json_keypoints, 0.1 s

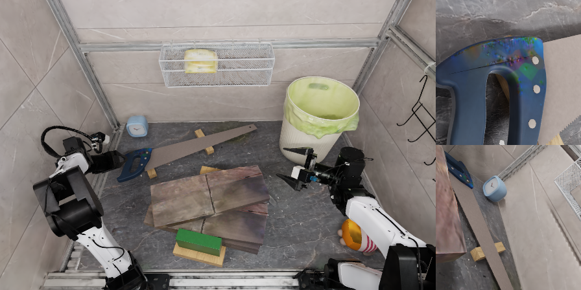R 305 -164 260, 45 89 -10, 62 -23 75, 84. L 424 440 119, 62 -34 -70, -1 -90 43, 44. Camera -134 34 876, 64 1 -77, 0 -100 -2
{"right": {"points": [251.8, -271.0, 271.8, 272.8, -152.5, 220.6, 338.0, -176.3, 298.6]}, "left": {"points": [349.1, 481.9, 202.8, 423.6, 411.5, 132.6, 424.3, 469.4, 104.7]}}

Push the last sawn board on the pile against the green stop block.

{"right": {"points": [263.7, -253.4, 280.9, 279.1, -133.7, 229.8, 368.3, -175.7, 267.0]}, "left": {"points": [340.3, 475.9, 239.3, 414.3, 407.1, 167.2, 414.7, 464.8, 140.6]}}
